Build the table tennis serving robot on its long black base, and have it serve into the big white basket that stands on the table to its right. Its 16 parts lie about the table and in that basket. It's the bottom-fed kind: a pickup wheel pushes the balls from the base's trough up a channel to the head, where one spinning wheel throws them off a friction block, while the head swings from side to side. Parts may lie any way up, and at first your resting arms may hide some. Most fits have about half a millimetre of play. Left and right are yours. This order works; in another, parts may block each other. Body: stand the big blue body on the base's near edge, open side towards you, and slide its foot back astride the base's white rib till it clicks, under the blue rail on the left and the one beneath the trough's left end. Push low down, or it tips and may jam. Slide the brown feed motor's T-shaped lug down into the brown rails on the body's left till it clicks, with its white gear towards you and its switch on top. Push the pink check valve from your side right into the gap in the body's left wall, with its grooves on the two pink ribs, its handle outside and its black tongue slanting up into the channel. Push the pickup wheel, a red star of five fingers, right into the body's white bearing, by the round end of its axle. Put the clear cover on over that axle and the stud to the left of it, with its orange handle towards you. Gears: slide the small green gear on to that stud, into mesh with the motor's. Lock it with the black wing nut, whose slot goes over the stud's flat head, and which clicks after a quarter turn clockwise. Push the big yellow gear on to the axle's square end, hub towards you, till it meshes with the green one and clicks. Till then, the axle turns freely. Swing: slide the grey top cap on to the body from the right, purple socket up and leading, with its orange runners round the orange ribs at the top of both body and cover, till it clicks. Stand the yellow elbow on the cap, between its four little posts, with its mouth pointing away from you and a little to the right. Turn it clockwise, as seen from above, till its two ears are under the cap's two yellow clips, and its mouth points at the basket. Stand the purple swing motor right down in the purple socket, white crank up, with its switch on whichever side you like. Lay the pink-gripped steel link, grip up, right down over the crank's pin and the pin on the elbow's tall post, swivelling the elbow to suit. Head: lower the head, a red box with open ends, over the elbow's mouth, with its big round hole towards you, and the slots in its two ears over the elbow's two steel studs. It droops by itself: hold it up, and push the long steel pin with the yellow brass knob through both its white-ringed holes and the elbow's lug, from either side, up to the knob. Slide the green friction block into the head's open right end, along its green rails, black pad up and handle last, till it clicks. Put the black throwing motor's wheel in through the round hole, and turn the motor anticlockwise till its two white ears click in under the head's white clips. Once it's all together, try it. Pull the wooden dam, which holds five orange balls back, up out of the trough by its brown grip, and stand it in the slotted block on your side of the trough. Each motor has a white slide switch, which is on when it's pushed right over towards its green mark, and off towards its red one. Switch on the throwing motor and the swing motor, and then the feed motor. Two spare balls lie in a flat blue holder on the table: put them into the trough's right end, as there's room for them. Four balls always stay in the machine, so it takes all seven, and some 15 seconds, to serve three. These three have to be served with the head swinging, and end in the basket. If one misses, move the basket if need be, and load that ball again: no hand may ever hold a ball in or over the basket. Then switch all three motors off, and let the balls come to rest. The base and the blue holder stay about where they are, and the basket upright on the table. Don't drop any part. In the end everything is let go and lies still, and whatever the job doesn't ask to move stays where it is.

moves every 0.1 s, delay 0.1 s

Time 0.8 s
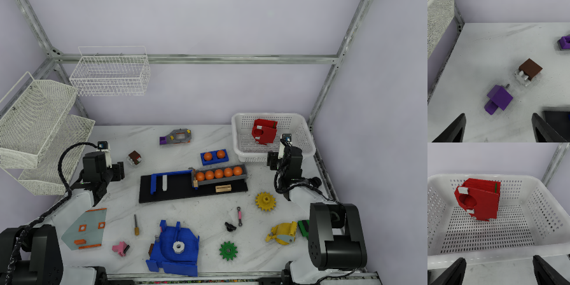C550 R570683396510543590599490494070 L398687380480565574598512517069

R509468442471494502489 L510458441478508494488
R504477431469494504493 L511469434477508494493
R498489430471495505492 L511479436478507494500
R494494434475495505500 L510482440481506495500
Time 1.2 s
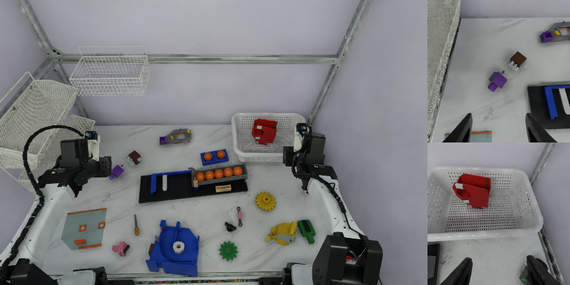C550 R575669385508558581599490497059 L401672368487574566599508510058

R492494439478495505500 L510483445484505495500
R492497455484496505500 L507489459489504496500
R492492458487497505500 L507487460491503497500
R491489456488497505500 L508485459492503497500
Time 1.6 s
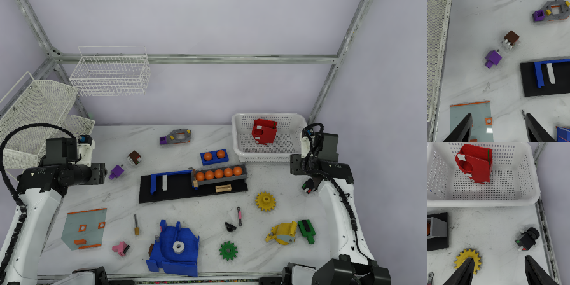C550 R574667369504574568600494501056 L403667353494583555600504505058

R491485453489497505500 L508480457492503497500
R492484461492497504500 L507481465495502497500
R491488464493497504500 L504489475496502498500
R490493468493497504500 L502497484496501499500
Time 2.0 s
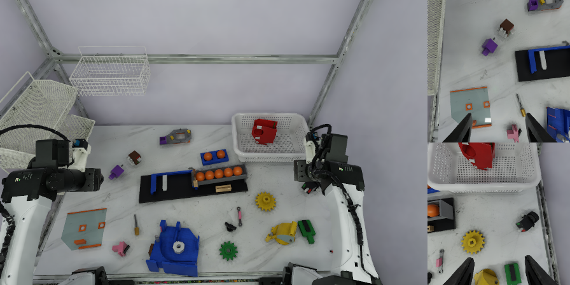C550 R574663359502578562600496502056 L405662345497586552600502503058

R491493470494497504500 L501498490
R491492474495498503500 L500496494
R492491478496498503500 L500495496
R493492481497498503500 L500494497
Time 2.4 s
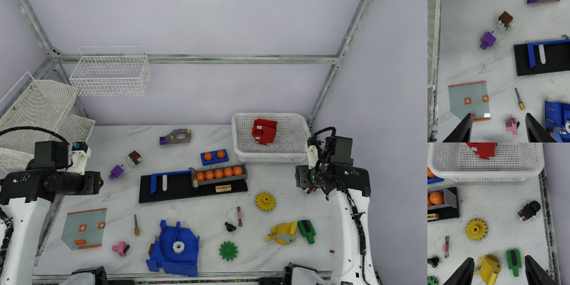C550 R573661352500582558600498503056 L406663342498587549600501503058

R493493483497498503500 L500494497
R494493484498498502500 L500494497
R493493485498498502500 L500494498
R494492485498498502500 L500494498
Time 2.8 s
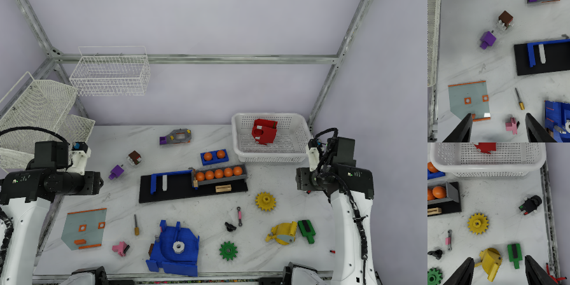C550 R572661349499583555600499503056 L406663342498587549600501503058

R494493487499498502500 L500494498
R495494490 L500494498
R495496492 L500494497
R495496494 L500496498
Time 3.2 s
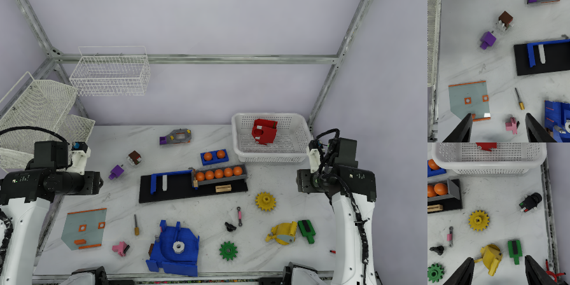C550 R572660347499584555600500503056 L406662342498587549600501503058

R495496495 L500498498
R495496495 L500499498
R495496495 L500499498
R495496495 L500499498
R495496495 L500499498
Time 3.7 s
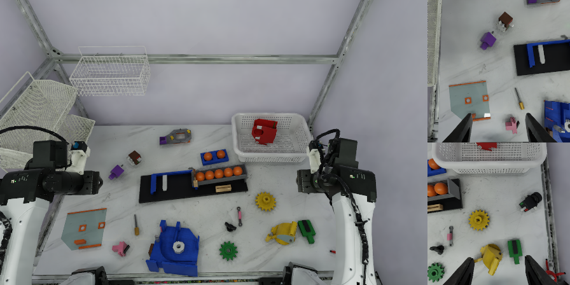C550 R572660347498584554600500503056 L406662342498587549600501503058

R496496496 L500498499
R497497497 L500499499
R498498499 L500499499
R499500500 L500499499
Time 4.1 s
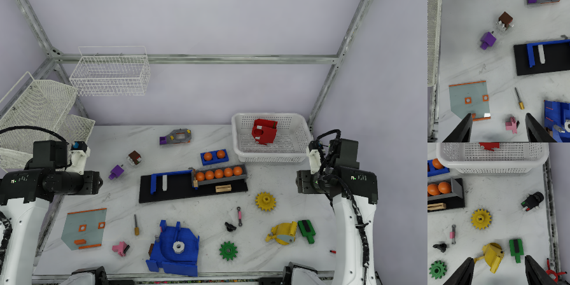C550 R571659346497584555600501504056 L406662342498587549600501503058

hold
L500499499
R486497504498493501500 L500499499
R471495508497485501500 L500498499
R473496508497486501500
R470505510495485501500
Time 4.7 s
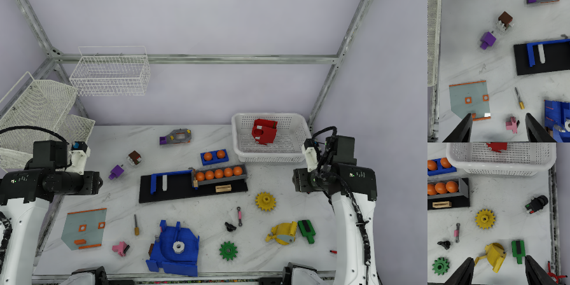C550 R565656348491584554599501515056 L406662342498587549600501503058

R469513511494485501500
R468514513495485501500
R465515513496485501500
R464514513497485500500
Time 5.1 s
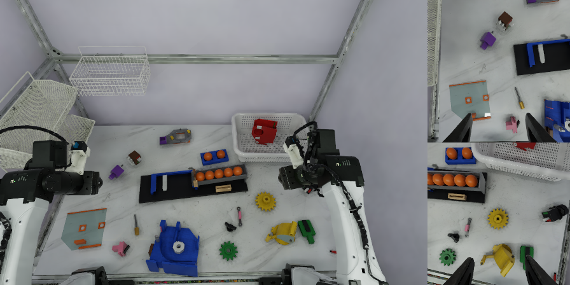C550 R555660350482587546595504530056 L406661342498587549600501503058

R463514514497485500500
R463516513497485500500
R461517511497484501500
R461515509498484501500
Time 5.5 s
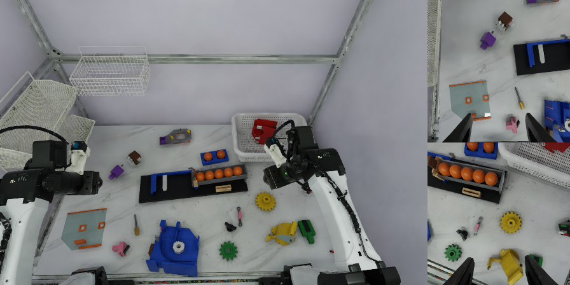C550 R544664352476589540590505544056 L406661342498587549600501503058

R459517506498484501500
R458518504497484500500
R458519502497485500500
R458521499496485500500
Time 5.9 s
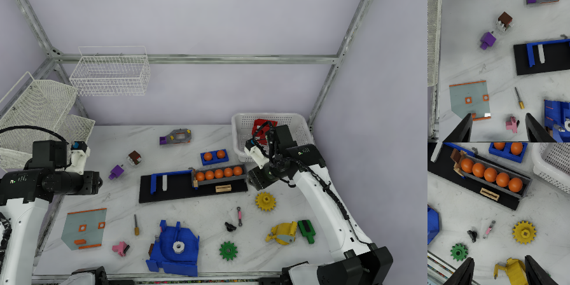C550 R531668352469589532581507559056 L406661342498587549600501503058

R458521497497485500500
R457522494497484499500
R457524491496484499500
R458525488496484499500
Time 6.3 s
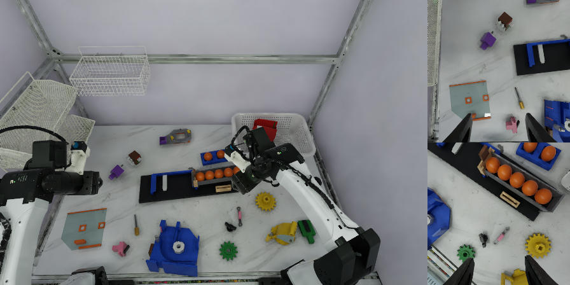C550 R515673350464590523568508573056 L406661342498587549600501503058

R460526487496485499500
R461526483496485498500
R461527481495485498500
R462528479495485497500
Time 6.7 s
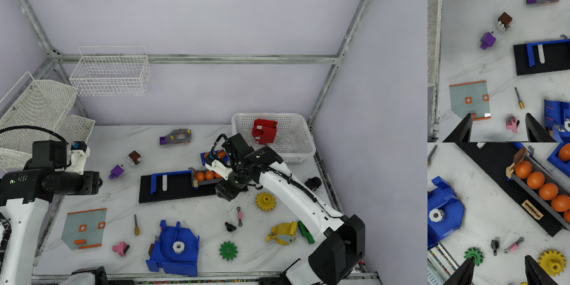C550 R504677345462591516556509582056 L406661342498587549600501503058

R464528477495485497500
R466528475495485497500
R467527474496485498500
R468528472496486497500
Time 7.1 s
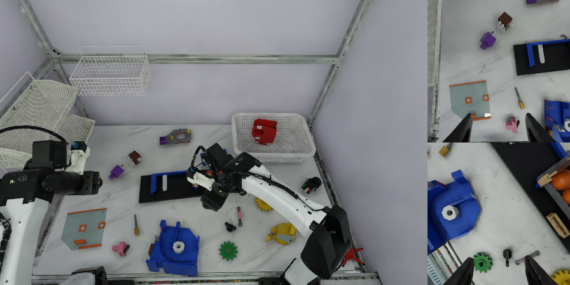C550 R490684337462592505540511591056 L406661342498587549600501503058

R470529469496486497500
R471529468495486497500
R474531467495486496500
R475532467495486496500
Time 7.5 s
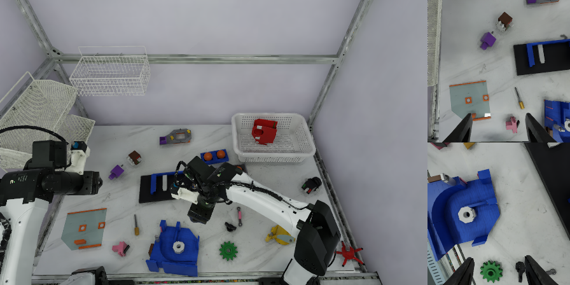C550 R481688328463593498528513595056 L406661342498587549600501503058

R478531468496487496500
R485526475497491497500
R490526481497494497500
R493527485497496497500
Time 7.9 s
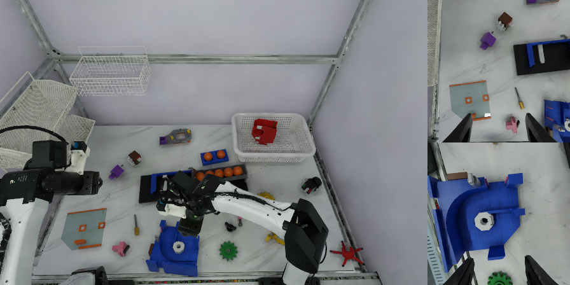C550 R474694319465593492516514598056 L406661342498587549600501503058

R493529486497496497500
R495528486497496496500
R496524488497497497500
R497521490498498497500
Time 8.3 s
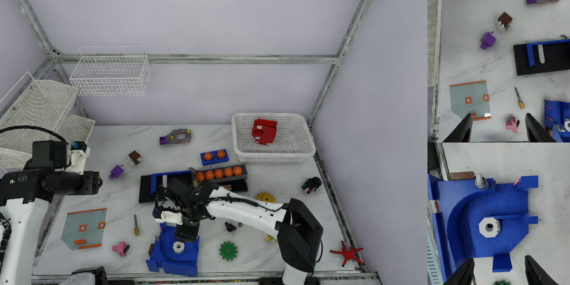C550 R471699316466594490511515598056 L406661342498587549600501503058

R499521490498498497500
R499521489497498497500
R500522490497498496500
R500521490497499496500
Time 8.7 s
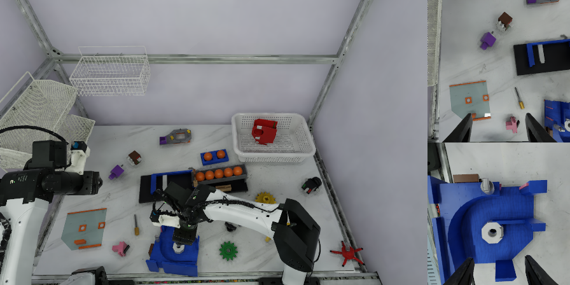C550 R469701314466593490509514599056 L406661342498587549600501503058

R502519491497499496500
R503516492497499496500
R505515493497500496500
R505514494497500496500
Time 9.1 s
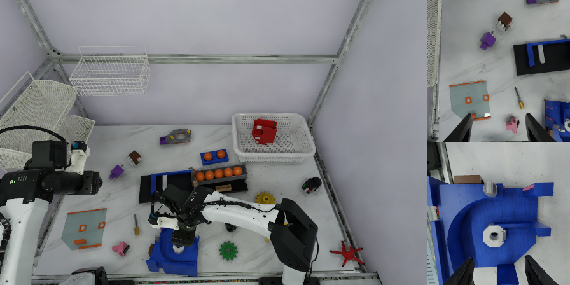C550 R469702314466593489508515599056 L406661342498587549600501503058

R505514494497500496500
R505514494497500496500
R505514494497500497500
R505514494497500497500
R504512494498500497500
R503509495498500497500
R503509496498500497500
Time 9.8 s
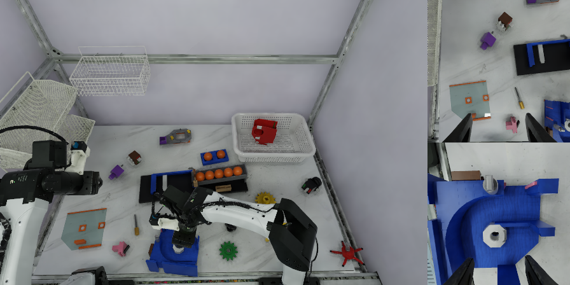C550 R469704313467594488508515598056 L406661342498587549600501503058

R503509496498500497500
R503508496
R503507496
R503507496
R503507496
R503507496
R503507496
R503507496
R503507496
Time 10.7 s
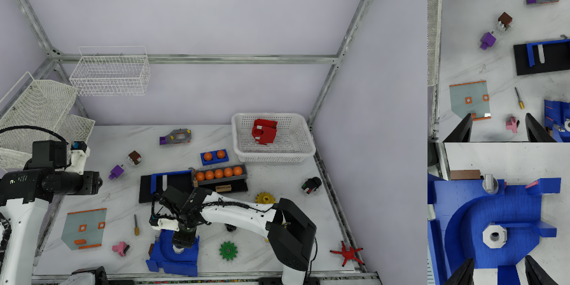C550 R469705313468594488508516598056 L406661342498587549600501503058

R503505496
R503503498
R502502498
R502502498
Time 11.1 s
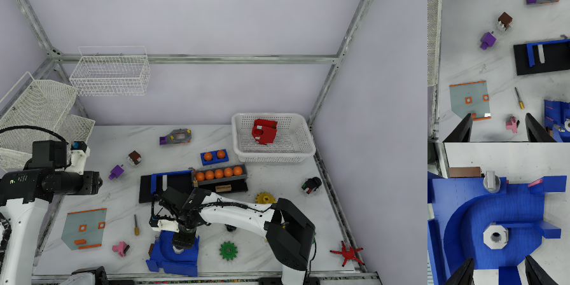C550 R469706312469594487508516598056 L406661342498587549600501503058

R502502498
R502502498
R502502499
R502502499
R502502499
R502502499
R502501499
R502501499
R500509498
R497514497
R496518497500501500500
R494516499
R493511501
R492508503501501503500
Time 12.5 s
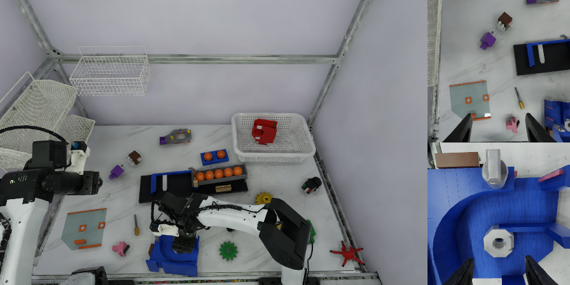C550 R469712311470594486509517598056 L406661342498587549600501503058

R493506503
R495507502
R495508501
R495509500
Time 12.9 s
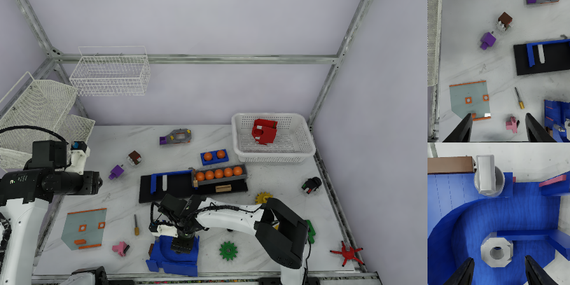C550 R468714311469594486509517598056 L406661342498587549600501503058

R496506500
R496503501
R497500501
R498500501
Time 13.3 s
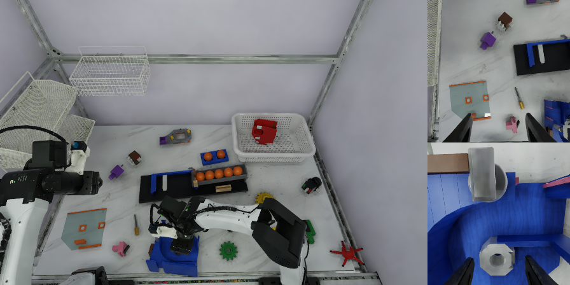C550 R467715311469594486509517598056 L406661342498587549600501503058

R498500501
R498500501
hold
hold
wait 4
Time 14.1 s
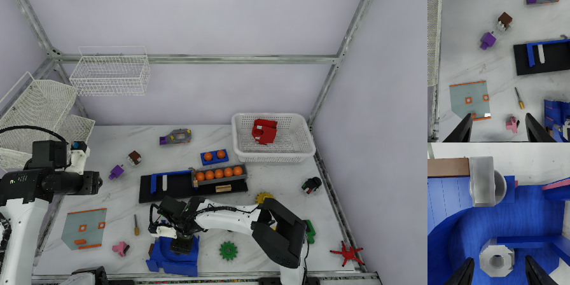C550 R467715311468594487509517598056 L406661342498587549600501503058

R500501501500501500460
R500501500500501500460
R501501501500501499462
R501501502501501499467
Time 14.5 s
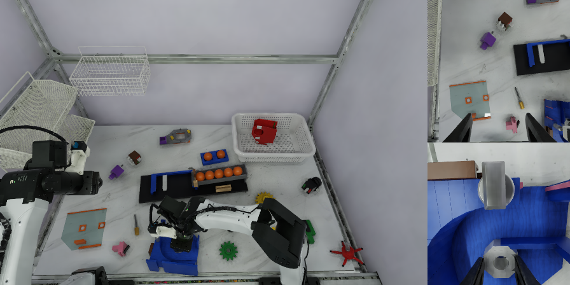C550 R466715310468594486509518598034 L406661342498587549600501503058

R501501502501501499467
R501501502501501499467
R501501503
R501501502
R501501502
R501501502
R501501502
R501501502
R501501502
R501501502
R501501502
R501501502
R501501502
R501501502
R501501502
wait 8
R500483502501500500490
R499465503502499501490
R497456508508496504490
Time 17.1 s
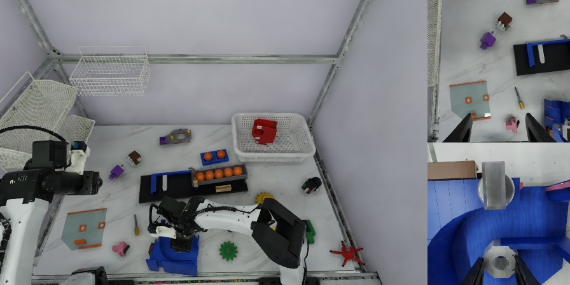C550 R467715311469594487510517598034 L406661342498587549600501503058

R493449511513491509490
R486453513517487514490
R481455516520484518490
R477457517523483520490
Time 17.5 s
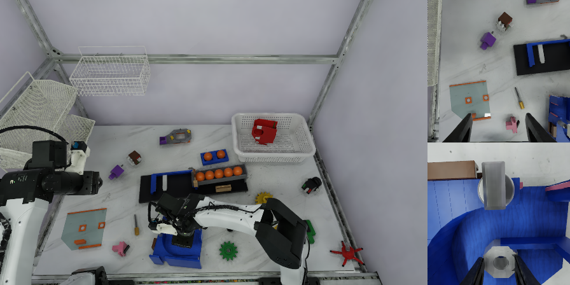C550 R469711315474596497509506599034 L406661342498587549600501503058

R474461517524482521490
R473460518526482521490
R470456519527482521490
R470451522529483522490
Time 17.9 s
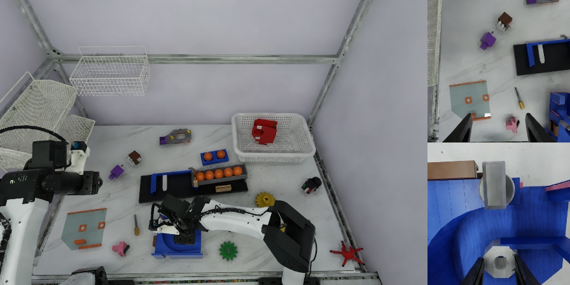C550 R468709320467594511496486599034 L406661342498587549600501503058

R470449526531484521490
R471446527533485521490
R472443527534486520490
R473440526535487520490
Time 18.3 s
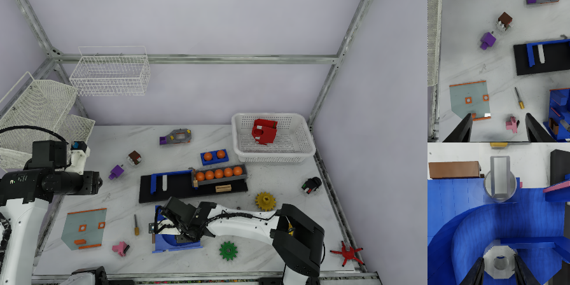C550 R466706325459587528486464592034 L406661342498587549600501503058

R475437526535488520490
R474435527536490520490
R473432528536491520490
R473435522529493519490
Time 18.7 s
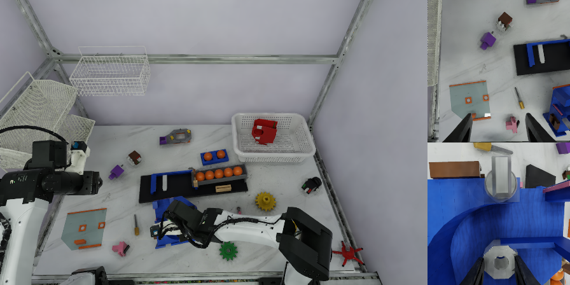C550 R465704330453577544480442579034 L406661342498587549600501503058

R470435523529494519490
R467435524531495520490
R465436526534496521490
R464439527536497520490
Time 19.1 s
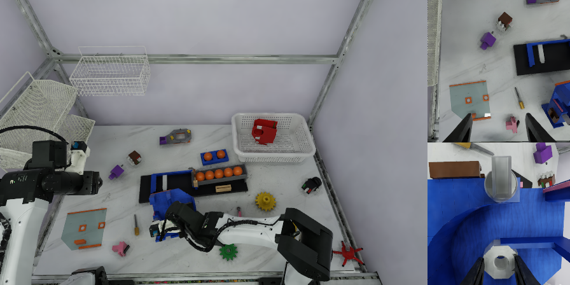C550 R463700336450565557479427565034 L406661342498587549600501503058

R468441527537499519490
R472438526537501519490
R478433524537504520490
R484432523537506520490
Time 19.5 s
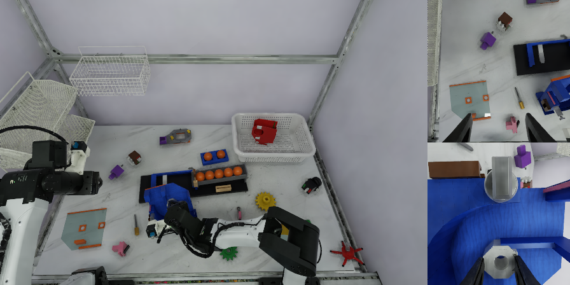C550 R458701342449548571479413544034 L406661342498587549600501503058

R492433520536508520490
R499433517536510520490
R501441512530509519490
R500446508525507520490
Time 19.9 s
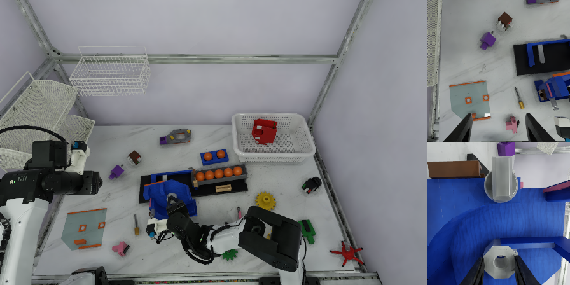C550 R458701347453531583480405525034 L406661342498587549600501503058

R499451505519505520490
R498453503516503519490
R497455502514502518490
R497457501513501517490
